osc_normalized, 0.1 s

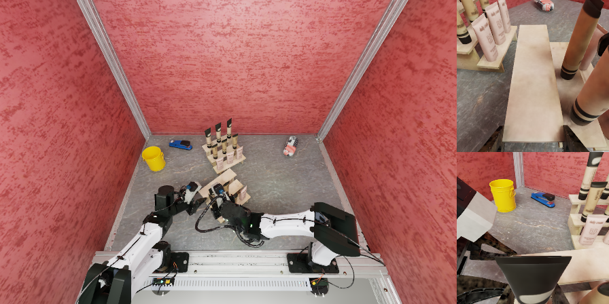R 230 105 175, 78 56 -28, 59 -81 0, 33. L 251 166 118, 59 -68 -42, -75 -66 0, 51. Camera -120 50 894, 63 -1 -78, 0 -100 1

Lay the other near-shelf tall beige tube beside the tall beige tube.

[0.000, 0.002, 0.005, 0.000, 0.000, 0.000, 0.47, 0.000, 0.000, 0.000, 0.000, 0.000, 0.000, 0.08]
